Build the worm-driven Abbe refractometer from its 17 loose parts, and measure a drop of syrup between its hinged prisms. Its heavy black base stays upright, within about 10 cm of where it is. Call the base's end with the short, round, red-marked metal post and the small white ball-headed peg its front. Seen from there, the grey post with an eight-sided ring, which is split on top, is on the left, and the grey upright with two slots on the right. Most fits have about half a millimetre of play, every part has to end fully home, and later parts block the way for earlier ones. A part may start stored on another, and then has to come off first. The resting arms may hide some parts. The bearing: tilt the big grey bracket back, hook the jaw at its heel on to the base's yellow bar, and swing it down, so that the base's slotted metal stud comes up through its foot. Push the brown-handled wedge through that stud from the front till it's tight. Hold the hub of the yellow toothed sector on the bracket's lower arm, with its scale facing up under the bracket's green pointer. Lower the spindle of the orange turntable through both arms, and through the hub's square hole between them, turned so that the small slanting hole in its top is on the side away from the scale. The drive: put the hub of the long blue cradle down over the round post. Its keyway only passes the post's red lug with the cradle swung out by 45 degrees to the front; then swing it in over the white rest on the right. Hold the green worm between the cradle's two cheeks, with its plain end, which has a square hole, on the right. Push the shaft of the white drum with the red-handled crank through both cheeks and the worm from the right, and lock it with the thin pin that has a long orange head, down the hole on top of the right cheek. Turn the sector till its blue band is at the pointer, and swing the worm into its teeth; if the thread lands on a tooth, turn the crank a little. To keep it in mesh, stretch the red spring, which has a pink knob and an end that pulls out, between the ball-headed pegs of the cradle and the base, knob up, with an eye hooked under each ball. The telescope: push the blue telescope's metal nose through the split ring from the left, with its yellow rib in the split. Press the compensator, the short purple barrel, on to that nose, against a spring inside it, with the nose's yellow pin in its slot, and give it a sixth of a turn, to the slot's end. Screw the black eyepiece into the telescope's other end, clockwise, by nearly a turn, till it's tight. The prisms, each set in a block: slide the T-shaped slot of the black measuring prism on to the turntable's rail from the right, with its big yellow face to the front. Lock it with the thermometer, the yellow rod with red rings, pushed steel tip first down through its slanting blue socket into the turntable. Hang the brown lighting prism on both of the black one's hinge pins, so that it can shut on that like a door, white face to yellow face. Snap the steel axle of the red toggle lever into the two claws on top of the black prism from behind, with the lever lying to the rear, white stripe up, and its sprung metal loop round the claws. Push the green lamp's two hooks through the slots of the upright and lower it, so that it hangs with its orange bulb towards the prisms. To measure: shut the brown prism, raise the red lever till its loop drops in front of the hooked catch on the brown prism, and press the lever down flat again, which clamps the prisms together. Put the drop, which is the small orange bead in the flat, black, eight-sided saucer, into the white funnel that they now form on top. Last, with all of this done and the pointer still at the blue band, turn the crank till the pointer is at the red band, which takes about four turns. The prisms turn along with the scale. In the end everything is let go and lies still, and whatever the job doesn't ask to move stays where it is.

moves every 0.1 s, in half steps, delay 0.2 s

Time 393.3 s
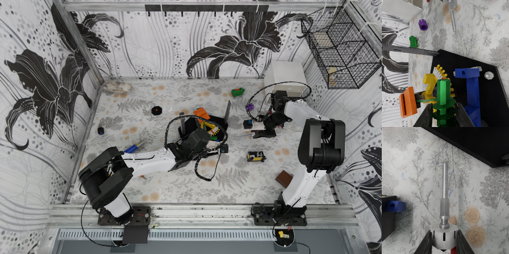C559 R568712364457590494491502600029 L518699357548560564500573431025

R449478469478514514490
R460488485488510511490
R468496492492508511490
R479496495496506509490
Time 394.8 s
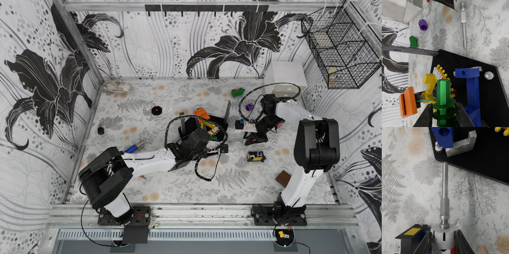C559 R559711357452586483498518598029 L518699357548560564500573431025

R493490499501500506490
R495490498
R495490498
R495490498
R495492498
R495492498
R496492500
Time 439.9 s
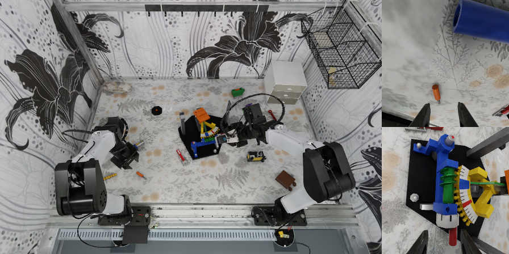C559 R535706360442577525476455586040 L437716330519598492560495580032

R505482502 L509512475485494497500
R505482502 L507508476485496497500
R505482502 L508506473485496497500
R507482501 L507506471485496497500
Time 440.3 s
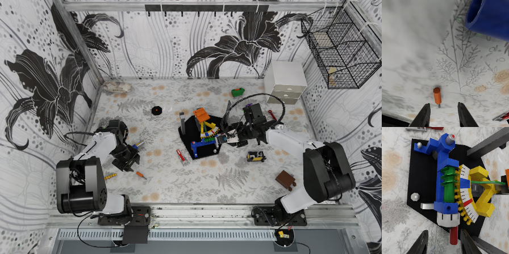C559 R535706360442577525477455586040 L437718330519598492558495582032

R507482501 L507506471482496496500
R505482502 L507504471482498496500
R505482502 L507504471483498498500
R505482502 L507504471483498498500
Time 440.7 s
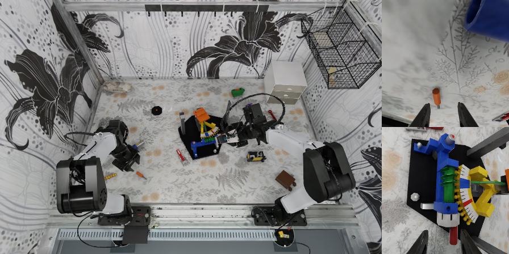C559 R535706360442577525477455586040 L438718330520598492557495582032

R507482501 L507504471485498497500
R507482501 L507504471485496497500
R505484502 L507504471483496498500
R505488502 L506502469483496498500
R504490500 L507502471483498498500
R504492500 L506502469483498498500
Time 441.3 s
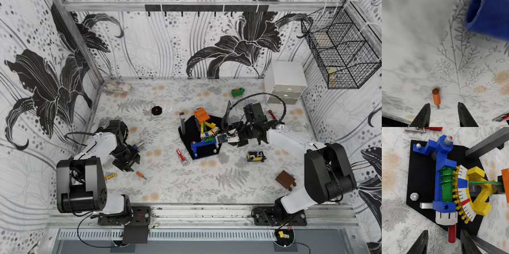C559 R535705360441577525477455586040 L438718330520598493557495582032

R504490500 L505502472485498497500
R504490500 L504502470483498498500
R505490502 L504502470483498498500
R505490502 L504502470483498498500
R505490502 L504502470483498498500
R504490500 L504502470483498498500
R504490500 L505502472485498497500
R503492501 L504500477487498498500
R503494501 L503500485492498498500
R503494501 L503500489495498498500
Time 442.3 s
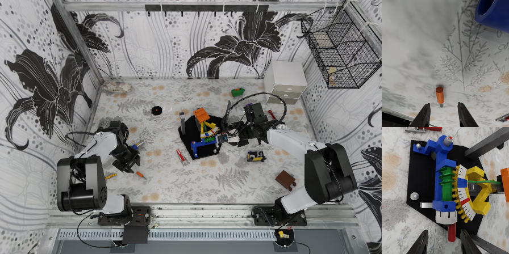C559 R536705360441577525477455586040 L438718328520597488557498582032

R503494501 L502500492
R503494501 L502500492
R503494501 L502500492
R503494501 L502500492
R503494501 L502500492
R501494502 L502500492
L502500495
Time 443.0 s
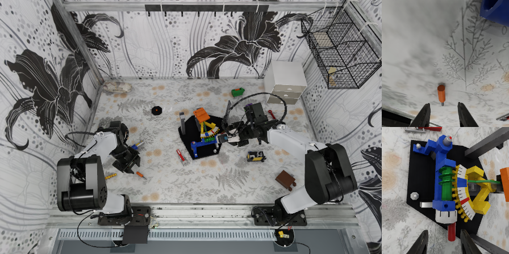C559 R536704360441577525477454586040 L438718327521597487557499582032

L500500496
L501502497
hold
hold
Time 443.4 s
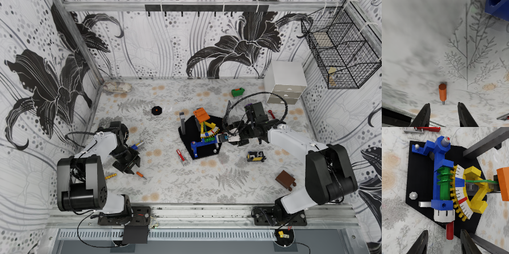C559 R536704361441577526478454586040 L438718327521597486556499583032

L504514495
L508524493
L508528493
L506526503
L503522510506498499500
L504522511506500499500
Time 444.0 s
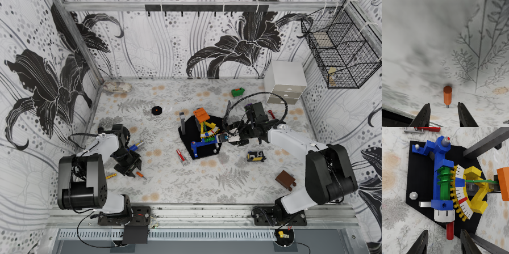C559 R536704361441577526478454586040 L439722324521596483556502583032

L504518511
L504518511
L503518510505500502500
L503516510
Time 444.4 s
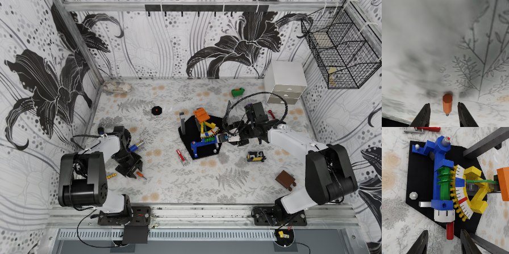C559 R536704361441577526478454586040 L440724324522596484556501583032

L502510508
L501506511
L500504509
L499504507
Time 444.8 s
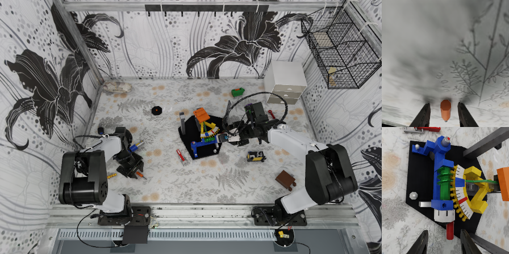C559 R536704361441577526478454586040 L440726324522596484556501583032

L498504505
L498504505
L498502505
L499502507
L499502507
L498502505
L499502507
L499502507
L499502507
L499502507
L499502507
L498502505
L499502503
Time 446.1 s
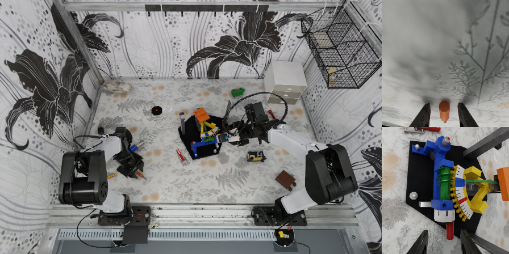C559 R536704361441577526478454586040 L440726325521596485556501583032

hold
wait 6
L499502503503500501468
L499502503503500501468
L496502497501500502488
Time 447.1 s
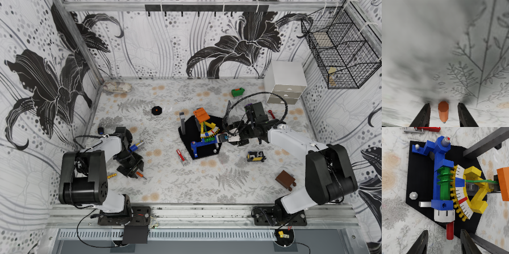C559 R536704361441577526478454586040 L441726326522596486556499583011

L497502495498500501491
L497502495498500501491
L497502495498500501491
L497502495
L497502495
L497502495
L497502495
L497502495
L497500495
L497502495
L497502495
L497500495
L497502495
L497500495
L497500495
L497502495
R519486494 L498472496
R539472488 L502444499
R566454487505496504500 L515410515506510506491
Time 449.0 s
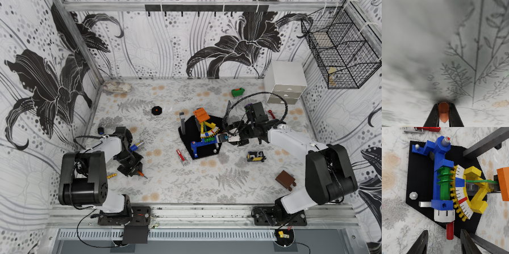C559 R536704361441577525478454586040 L441726326523597487556498583009

R581440486510490510500 L526384536515520510491
R579460503524482519500 L536398553526534515491
R568484516533474527500 L534422559531542520491
R535520518534472525500 L537448564536548524491
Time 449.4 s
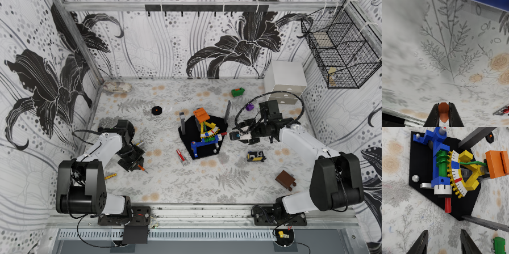C559 R550697362439573531481449584040 L446713332518598495565492576009

R507548517530472522500 L541456576543552524491
R476556515522478515500 L551454593553554521491
R467546518517484511500 L559450604559554520491
R467530518515490506500 L574442610565554519491
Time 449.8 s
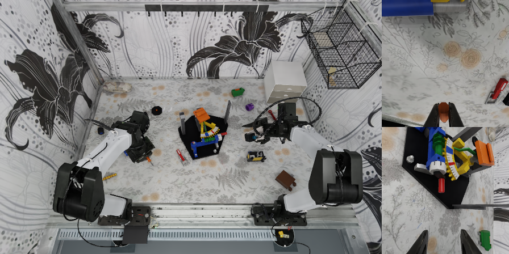C559 R556702365429562533480437575040 L454708340509599508583488554009

R465524515510494506500 L585436611567554518491
R469524510505496504500 L596430605568552516491
R473526505 L602424604571550514491
R482522501 L611416595572546511491
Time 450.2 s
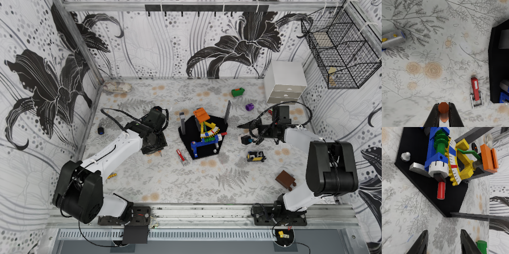C559 R552705368426558535478431568040 L467703351507595532596485523009

R489518497 L618410586573544508491
R494516494494502501500 L623402576571540505491
R495518491492502502500 L626398568572538502491
R495518491492502502500 L627394554572534498491
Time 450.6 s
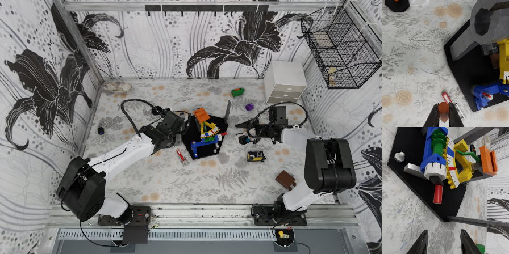C559 R550705369425556535478429567040 L484697359514583555599488493009

R495520491492502502500 L630390543571530496491
R494520489491502500500 L631390531570526491491
R494520489491500500500 L631392522568524488491
R494520489491500500500 L621400514565520485491
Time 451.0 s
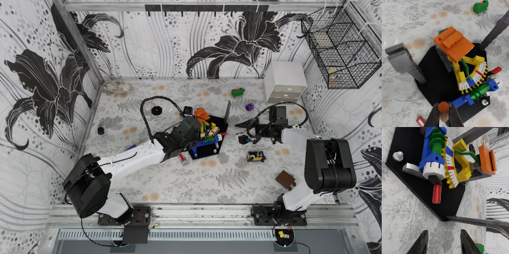C559 R550705370425556536479429567040 L503689361526565571595494470009

R494520489491500500500 L613410507561516483491
R494520489491500500500 L595440507552512483491
R494520489491500500500 L578470510546508484491
R494520489491500500500 L549494519534502486491
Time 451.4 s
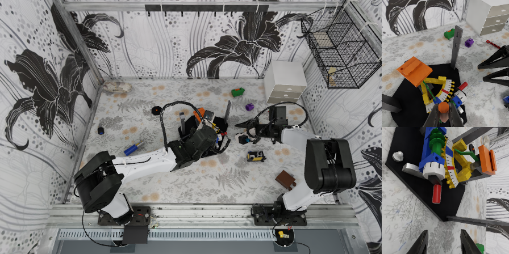C559 R550705370425556536479429567040 L522683359539545580590499456009

R497516490493502499500 L531502524527498487491
R498510492 L518492524522498486491
R501506497 L513488525519498485491
L511486521516498487491
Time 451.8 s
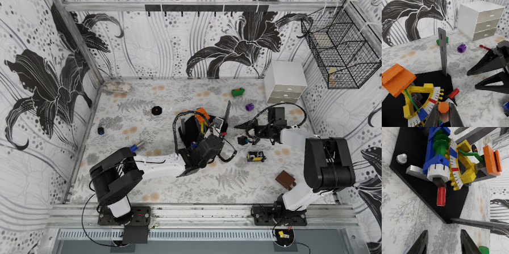C559 R549708368425557534479431569040 L526690360541537583589503455009

L511486519512498489491
L509480516510498490491
L508474514510498493491
L506474515510498493491
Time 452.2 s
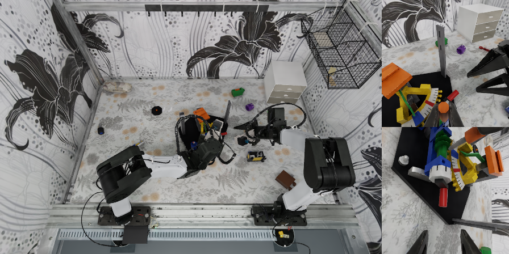C559 R549708368425557534479431570040 L527693360543534584589502454009

L505476513508498493491
L505476513509498495491
L505478513509498495491
L505478513507498496491
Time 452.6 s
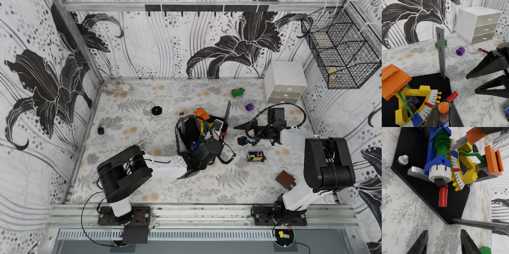C559 R549708368425557534479431570040 L528692360543533584589501454009

L505480513507498496491
L502480512507498496491
L502480512507498496491
L502480512507498496491
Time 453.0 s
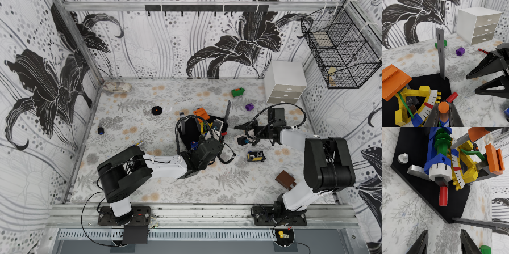C559 R550708368426558534479431570040 L528692360543533584589501454009

L505480513507498496491
L505478513507498496491
L504480511507498496491
L504482511506498494491
L504482511506498494491
L502482512504498495491
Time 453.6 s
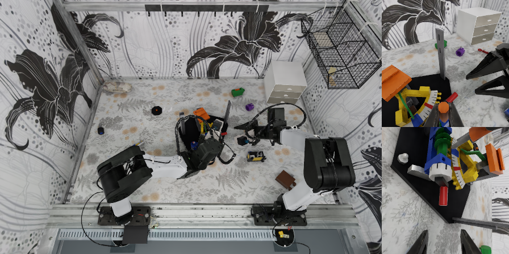C559 R550708368426558534479431570040 L528691360543532584589501454009

L502484512505498497491
L501486511505498497491
L503486510505498497491
L501486511505498497491
L501486511
L501486511
L501486511
L501486511
L501486511
L501488511
L502488508
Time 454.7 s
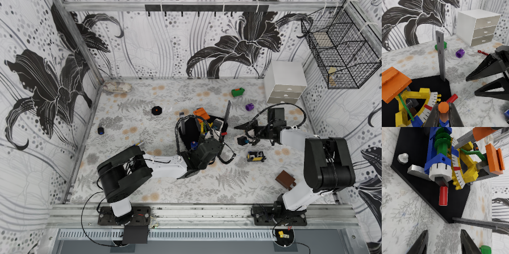C559 R550708368426558534479431570040 L528691361543531585589501454009

L505490504
L505490502
L505490502
L505490502
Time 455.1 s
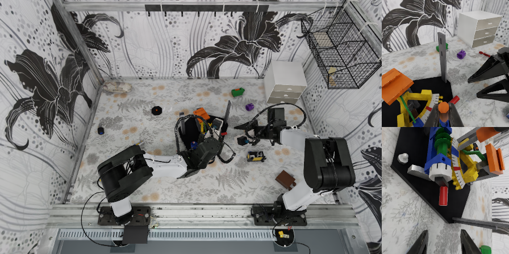C559 R550708368426558534479431570040 L527690362543530585589502455009

L505490502
L505490502
L505490502
L505492502
L505492502
L503494501
L503496501
hold
L503502501
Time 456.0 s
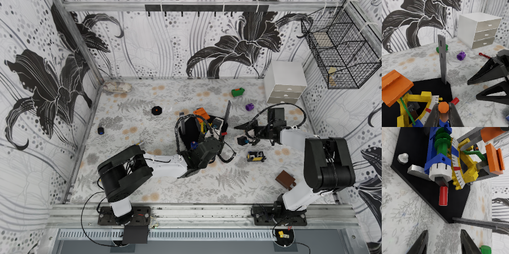C559 R550708368426558534479431570040 L528690362543529585589501455009

L503508501
L502514499497500499491
L502516499
L499518498
L499520498
L498516496
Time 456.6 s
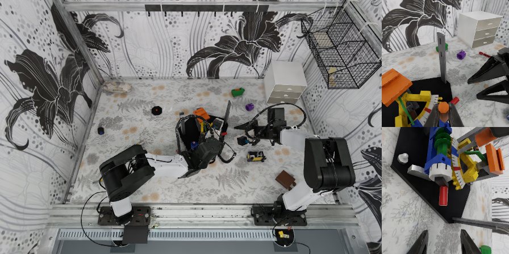C559 R550708368426558534479431570040 L528691362543530585589501455009

L498514496
L495512496
L495512496
L495512496
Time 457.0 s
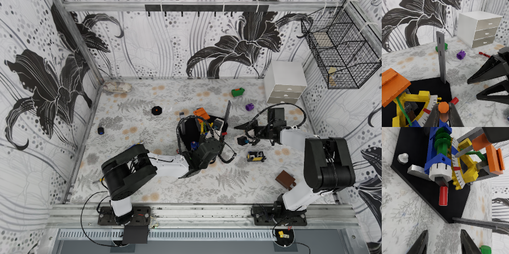C559 R550708368426558534479431570040 L529692362543529585589501455009

L495514496
L495514496
L495514496
L495514496
L495514496
L495512496
L495510496
L498506496
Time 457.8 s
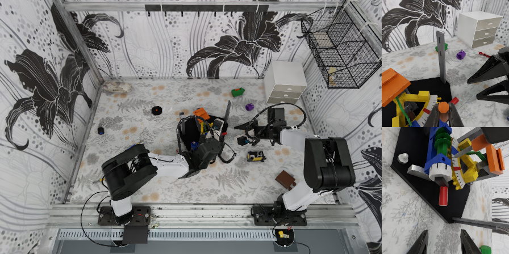C559 R550708368426558534479431570040 L528692362543529585589501455009

L498506496
L498506496
L498504496
L498504496
L499504498
L499504498
L499504498
L499504498
L499504498
L499504498
L500508496
L502514495
L502512495
L501508497
hold
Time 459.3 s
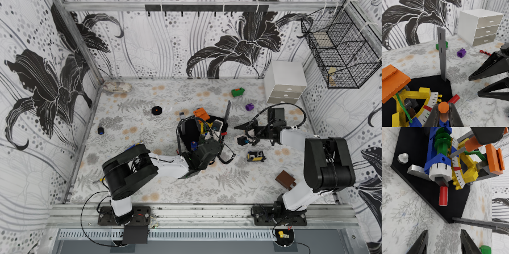C559 R550708368426558534479431570040 L528695362543530585589501455009

hold
hold
hold
hold
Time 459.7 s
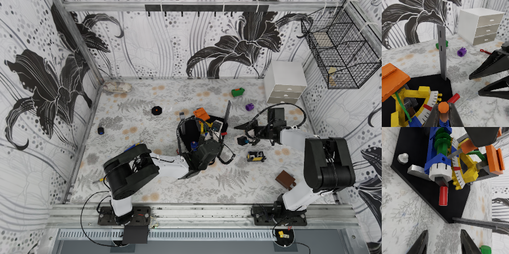C559 R550708368426558534479431570040 L528695362543530585589501455009

L499504498
L500508500
L500508500
L500506500
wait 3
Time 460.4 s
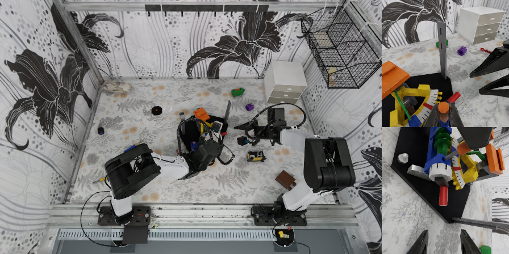C559 R550708368426558534479431570040 L528696362543530585589501455009

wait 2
L502502499
L504504498500502500491
L504506498
L503506496
L503506496
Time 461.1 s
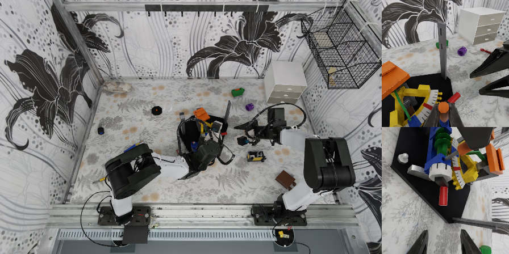C559 R550708368426558534479431570040 L528696362543530585589500455009

L503508496
L503508496
L503508496
L503508496
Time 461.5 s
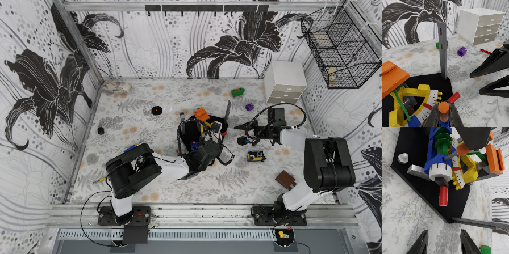C559 R550708368426558534479431570040 L528696362543529586589500455009

L503508496
L501506497
L501504497
hold
